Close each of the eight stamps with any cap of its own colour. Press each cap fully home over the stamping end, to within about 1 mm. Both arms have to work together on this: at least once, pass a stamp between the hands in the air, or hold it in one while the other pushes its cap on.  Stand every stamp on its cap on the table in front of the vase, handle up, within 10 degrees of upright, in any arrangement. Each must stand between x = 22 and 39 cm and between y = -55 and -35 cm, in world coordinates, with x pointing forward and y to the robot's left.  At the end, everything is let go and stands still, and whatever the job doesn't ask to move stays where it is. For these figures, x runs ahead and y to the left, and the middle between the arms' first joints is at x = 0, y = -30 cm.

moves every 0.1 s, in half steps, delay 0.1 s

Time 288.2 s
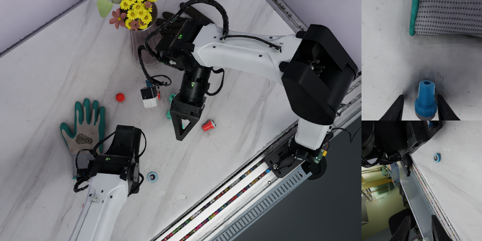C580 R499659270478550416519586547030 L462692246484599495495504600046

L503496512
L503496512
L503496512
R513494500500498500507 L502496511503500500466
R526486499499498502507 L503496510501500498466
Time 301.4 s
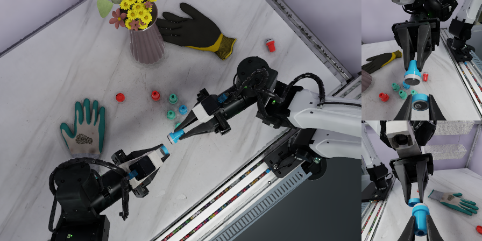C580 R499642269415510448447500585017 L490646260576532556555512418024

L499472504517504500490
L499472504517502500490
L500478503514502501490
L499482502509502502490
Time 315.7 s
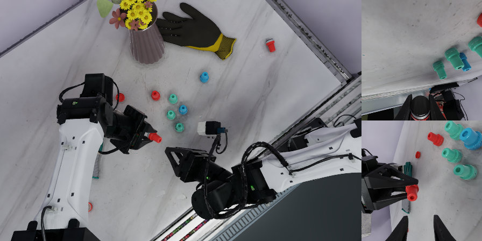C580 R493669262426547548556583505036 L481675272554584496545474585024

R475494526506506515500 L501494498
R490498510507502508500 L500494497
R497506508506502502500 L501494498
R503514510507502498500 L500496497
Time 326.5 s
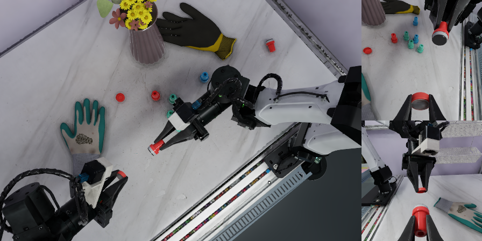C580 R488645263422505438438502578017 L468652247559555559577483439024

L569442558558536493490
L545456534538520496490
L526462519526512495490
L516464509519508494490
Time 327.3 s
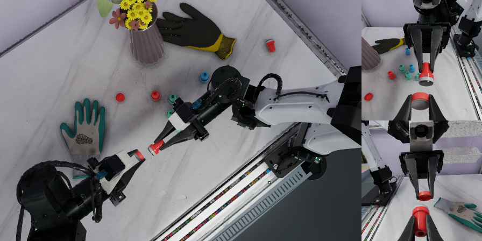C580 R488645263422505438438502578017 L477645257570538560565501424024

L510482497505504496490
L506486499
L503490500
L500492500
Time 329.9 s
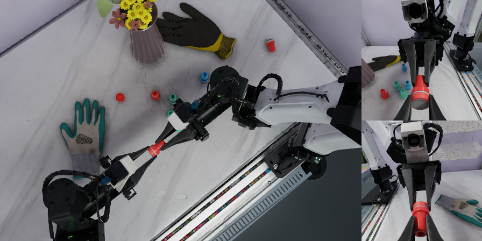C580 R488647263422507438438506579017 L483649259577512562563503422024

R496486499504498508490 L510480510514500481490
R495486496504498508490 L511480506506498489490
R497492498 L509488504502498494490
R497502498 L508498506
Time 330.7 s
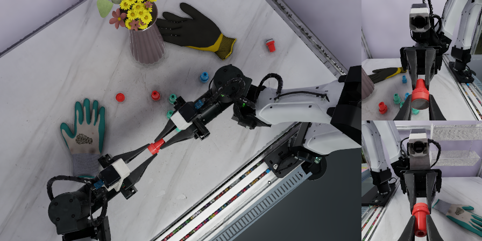C580 R488644264422503438438499578017 L484646260578498562562503422024

R496510499498500493490 L508508506
R496510499498500493490 L508508506
R496510499498500493490 L508508506
R496510499498500493490 L508508506
R496510499498500493490 L508508506
R496510499498500493490 L508508506
R496510499498500493490 L508508506497498498514
R496510499498500493490 L508508506497498498514
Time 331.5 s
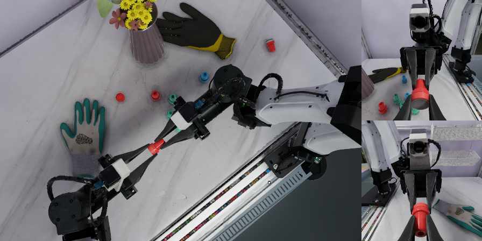C580 R488643263422503438438499578017 L484646260578498562562503422025

R496510499496500492490 L508508506497500500511
R501518506496504489490 L491506508
R501520508496504489490 L488504506
R501518508496504492490 L488502506
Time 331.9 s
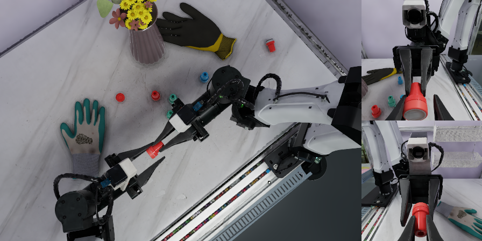C580 R488643262423503436436499577017 L487646260580498560560501420037

R501514506498504493490 L473502492497494500500
R502512504 L459502479497494500500
R502510504 L463514482485486504500
R503508500 L477522487472480507500
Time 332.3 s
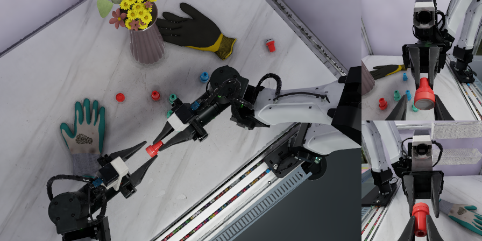C580 R487644263422504438438501578017 L482647260576500565565499424037

R513506510502504497490 L496538509458474516500
R519506522506510495490 L502558527447470523500
R520516550515524486490 L509574542437468533500
R515524569524534481490 L508582546432468544500
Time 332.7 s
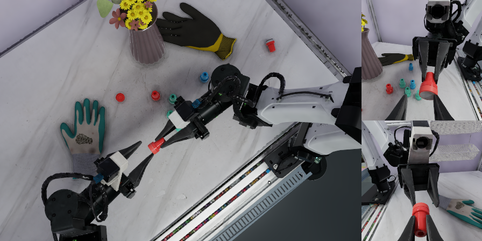C580 R489646266419508441441503581017 L481649262567515573574493433037

R508540582536536472490 L507590543429472554500
R502558590541538463490 L505592536427476563500
R503572595546534452490 L494582521438482558500
R513580595551532446490 L487568500450486550500
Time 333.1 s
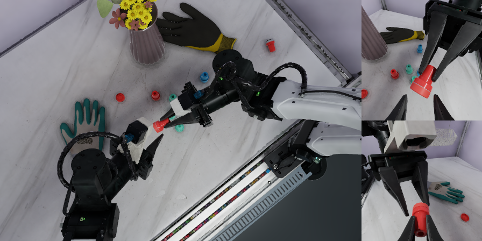C580 R490651278412527460458496591017 L485657272551550570583494444037

R529580585554522438490 L488546483463474529492
R542580577555514434490 L495524484472458511492
R557578571554504428490 L517502490482426491495
R570578566554498423490 L536480499490398477500
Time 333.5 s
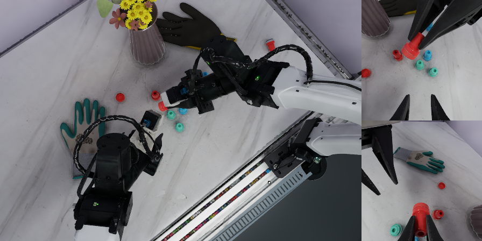C580 R493660291420557482466483593017 L485665271533570563590497456030

R584570558550490420490 L542464504503378467500
R591560552547484418490 L534452511512364461500
R595548544542474414490 L523442520525356457500
R595540540539468412490 L519446522534354455500
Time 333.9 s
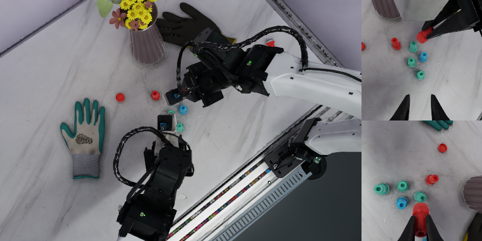C580 R502669300447585498455475586017 L497663270508570570599486503030

R580546523526464412490 L512462511539360455500
R567556511517464415490 L506470502545366457500
R548564496504472432490 L490474497544390465500
R538560493496482449490 L478476496541412473500
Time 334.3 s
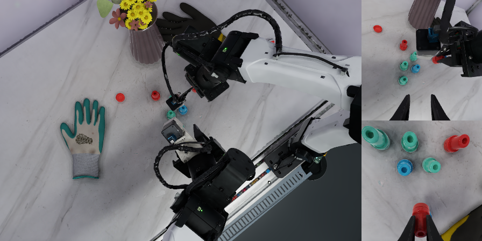C580 R510677305484599505435486575017 L506658273476561576575462554030

R526534495495492471490 L467482490528442486500
R512510497496494485490 L469484491518462493500
R505496496499496494490 L479488491510480500500
R501494496 L486490495506488502500
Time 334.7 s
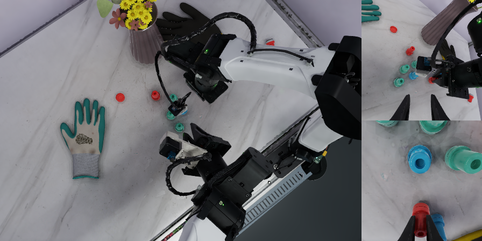C580 R514684305499600503430497572017 L504656273461554574554448566030

R502502494496498495490 L491492496504494505500
R502508494496498492490 L494494495501496506500
R502516494494498491490 L497494498501496506500
R502522494493498490490 L498496499
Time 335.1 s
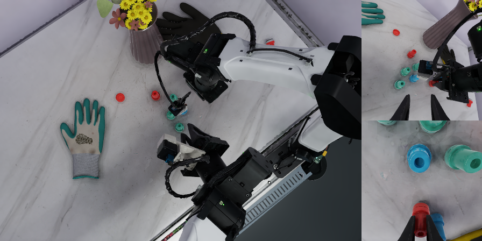C580 R514684305500600503430498572017 L503655272458553574551447567030

R502518494494498491515
R500512493495498494515
R502508494496498495512
R500500493
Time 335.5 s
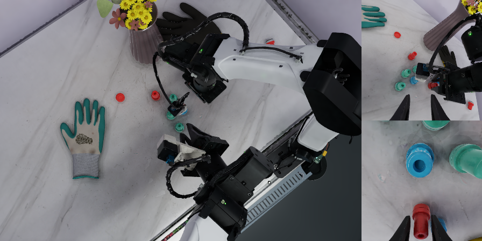C580 R514686305503600502430501572030 L503655272456552573551448568030

R499472494497498498517
R499448494497498498517
R499400494498498499510
R504364491
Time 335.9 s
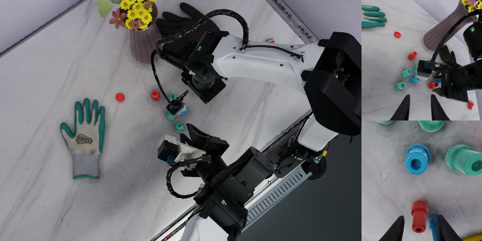C580 R513683306503600501430501572047 L503655272456552573551448568030

R509338492498500499500
R514332491496504495500
R523358520496530492500
R531384549494554491500
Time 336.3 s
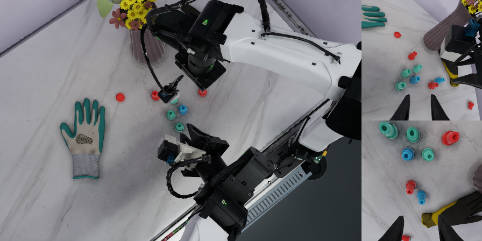C580 R509658309497600505431494572048 L503655272456552573551448568030

R555428577494582491500
R574464591493598490500
R593494586495608494500
R594504581497612500500
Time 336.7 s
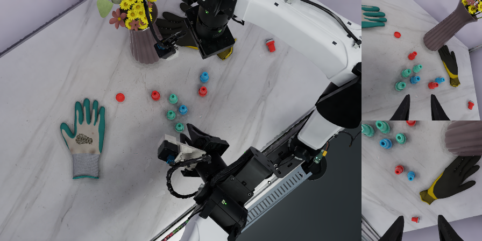C580 R513645321497600507456492590048 L503655272456552573551448568030

R594518574501614506500
R595526570504616511500
R595532567509616514500
R592530567516616519500
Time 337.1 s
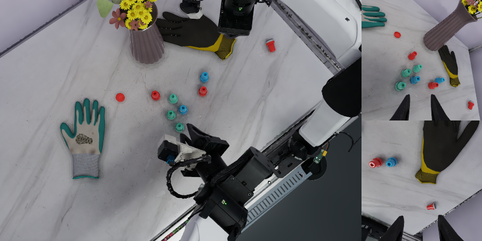C580 R531649336503600506519494598048 L503655272456552573551448568030

R593540563517612523500
R592550560517610523500
R591566549516604525500
R587574541518600526500
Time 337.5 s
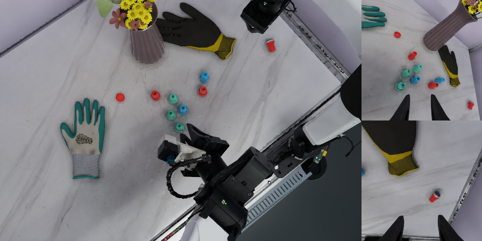C580 R550658343502600508569493572048 L503655272456552573551448568030

R577586518519590524500
R566592502521584526500
R535574507516560519500
R510554517512538514500
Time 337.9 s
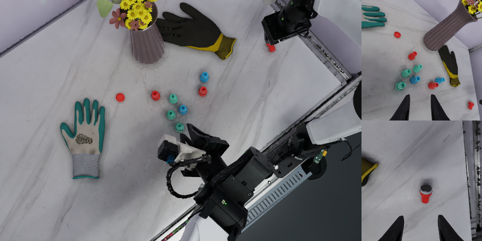C580 R566676340501600509594496534048 L503655272456552573551448568030

R490522533512520511500
R489516524508512509500
R491514508502508507500
R493510502501506506500
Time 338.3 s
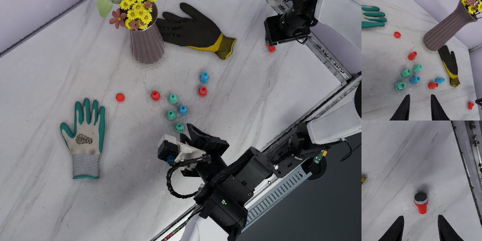C580 R567679343499599514597498524048 L503655272456552573551448568030

R493510500
R494510498
R496508499
R498506499
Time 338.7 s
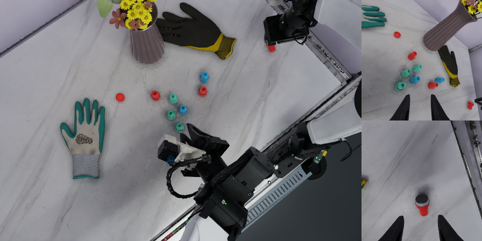C580 R566680343497599515598499522048 L503655272456552573551448568030

hold
hold
hold
hold
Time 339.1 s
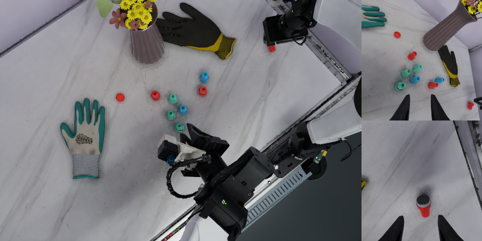C580 R566680343497599515598500521048 L503655272456552573551448568030

R502502507500488497500 L492494504493512492507
R504504515499476494500 L484486505485522486507
R504522518495474494500 L463464512474540475500
R504534521492476494500 L437440517467554465500
R503540522489484494500 L432428524464568458500
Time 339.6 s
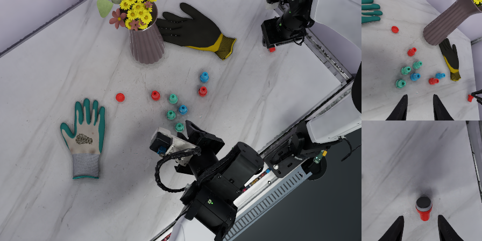C580 R566684343498599510596500528048 L499653274467561572553449568036

R500540523490490497500 L444436521463580457500
R500520523495492496500 L476464525461590455500
R500500520501494498500 L497484528462596454500
R501488518506494499500 L527524521471578465500
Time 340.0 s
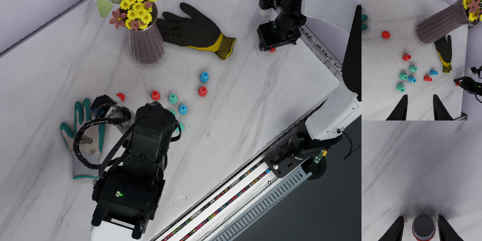C580 R566691344499600502595500532048 L484641283501575566558446561036

R502490514503496500500 L547556511477556477500
R502490514 L551552489484538488500
R500490513 L541522489494524491500
R502492511503496500465 L519498492501514496500
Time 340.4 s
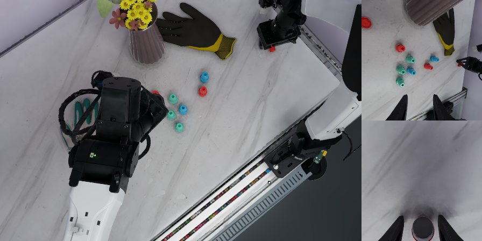C580 R566691345499600503595500533048 L486648286524581553565446553036

R502496504501498498465 L509494494502508497500
R504498498498498499481 L506494495502506497500
R502498497498500499489 L506494495502506497500
R501498498498500499489 L504496495
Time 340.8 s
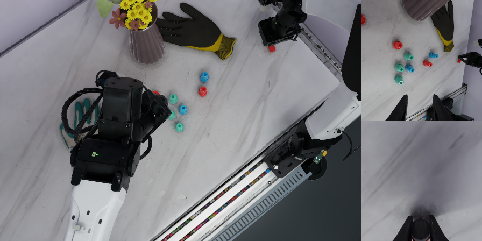C580 R566690346499600504594500534024 L487648286526581552566445551036

R501500498500500500489 L501496496
L500496497
L500494497
R501476498 L500492500
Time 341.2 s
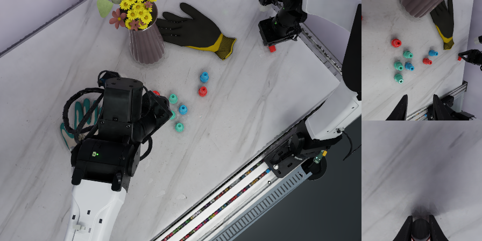C580 R566690346499600504594500534024 L488648285528581551567445550036

R501450498 L500492500
R474422478489514512490 L499492502
R446402459479530527490 L499494502
R412404431471540535490
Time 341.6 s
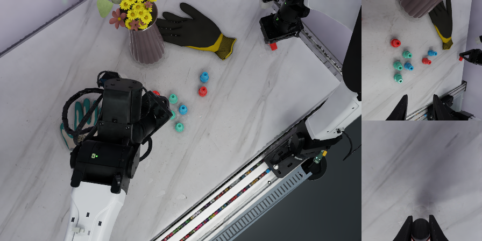C580 R565685346497600501595502532024 L488647285528580552567444549036

R387416404463544539490
R370432387454546538490
R366436386449548537490
R368436393449550534490
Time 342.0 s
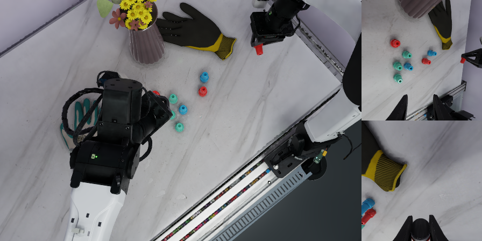C580 R552675337483598490597519516024 L488647285528580552567444549036

R370436397449552534490
R367436397447552533490
R367436397446550532490
R369440395441548528490
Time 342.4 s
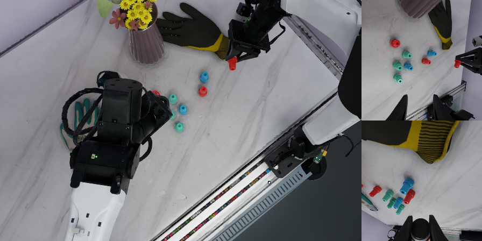C580 R531668321464589471593534487024 L488647285528580552567444549036

R369446395438546526490
R369450398436544524490
R369448401433542525490
R368446405432540524490
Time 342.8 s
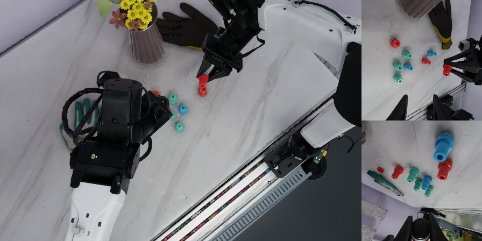C580 R511663306450575457585535461024 L488647285528580552567444549036

R369442408429540524490
R396448431436534522490
R425452453441528521490
R457456480460518517490
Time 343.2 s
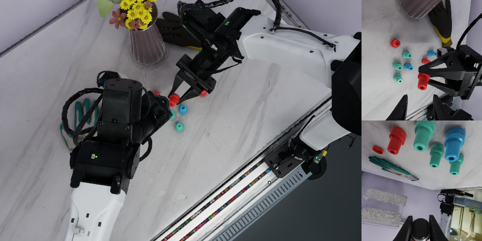C580 R494661292438557446575524439024 L488647285528580552567444549036

R476462492476512515490
R486468492486504512490
R493476490493502510490
R498480489494500508490
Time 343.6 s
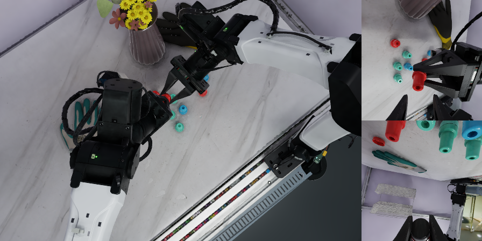C580 R490658292432548445569519431024 L488647285528580552567444549036

R500482487494498508490
R502482491497498508490
R500486493
R501492496
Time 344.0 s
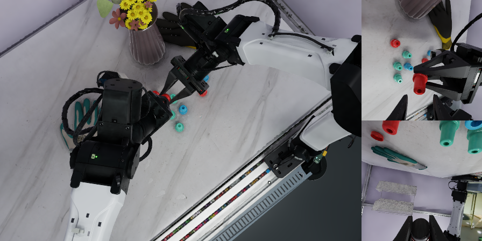C580 R490656291430545444569520430024 L488647285528580552567444549036

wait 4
L499500504
L497500508
L499506514498502499500
L501512518
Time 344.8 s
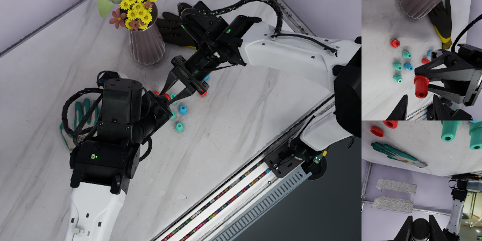C580 R490655291430544444569521430024 L488647286528580553567444549036

L503524522
L506538522
L506534519
L505522514
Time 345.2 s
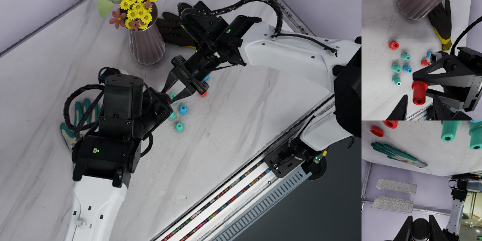C580 R490655291430544444569521430024 L489649288528580552567444549036

L504512511
L504510508
L504510508
L502512507
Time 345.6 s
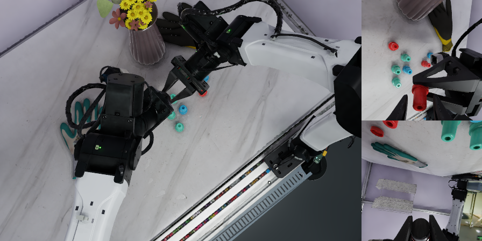C580 R490655291430544444569521430024 L489649288528580552567444549036

L504512505498502499471
L502508504498502499471
L502504501501502498485
L500500503501502498491
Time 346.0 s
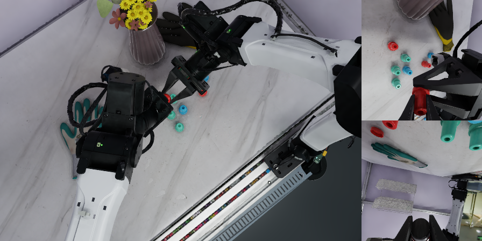C580 R490655291430544444569520430024 L489651289529581552567444549017

L500500503501502498491
L502500501501502498491
hold
hold
R500500500500500500515
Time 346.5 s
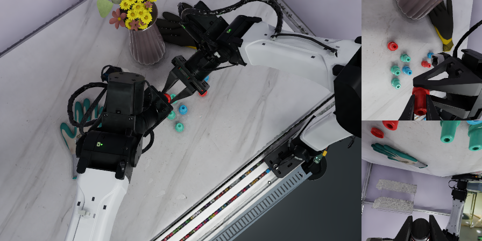C580 R490656291430544444568520430024 L489651289529580552567444549017

R500500500500500500515
R500500500500500500512
L497504498
L494506495
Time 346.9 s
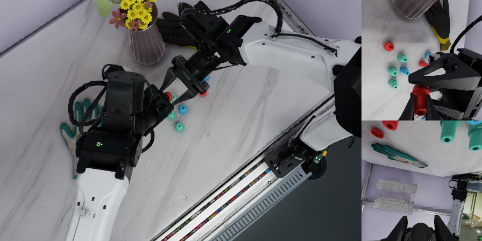C580 R490656291430544444568520430038 L490650290531579553567442547017

L494506495
R512492511 L480492487494502511490
R526482522 L467478477494508518490
R552474524515492506500 L430494492488522536490
R571466529531484516500 L399514511487534550490
